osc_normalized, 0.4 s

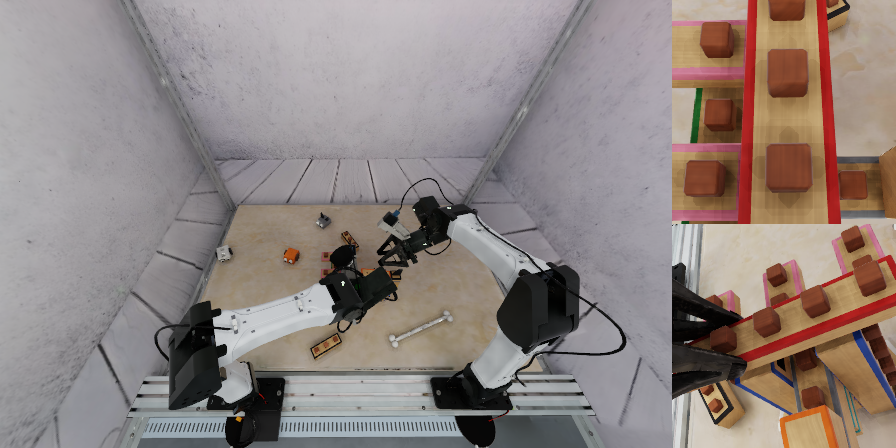R 309 -74 228, -15 85 -50, 89 -11 -44, 56. L 259 28 188, 71 2 -71, 1 -100 -1, 31. Camera -43 62 784, 65 0 -76, 0 -100 0

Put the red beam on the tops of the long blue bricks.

[0.000, 0.000, 0.000, 0.000, 0.000, 0.000, -0.22, 0.002, 0.002, -0.019, 0.000, 0.000, 0.000, 1.00]
